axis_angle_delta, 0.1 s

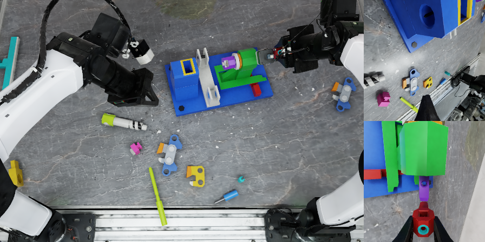R 421 -253 118, 40 34 -85, 86 20 48, 26. L 278 62 143, -8 -59 -80, -12 -79 60, 0. Camera 3 6 815, 32 -1 -95, -1 -100 1

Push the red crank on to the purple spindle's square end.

right position: -0.2 1.4 0.0; rotation: 0.88 -0.39 0.29 0.2; gripper: 0.0
left position: -0.1 -1.0 -0.2; rotation: 0.30 -0.70 -0.64 7.5
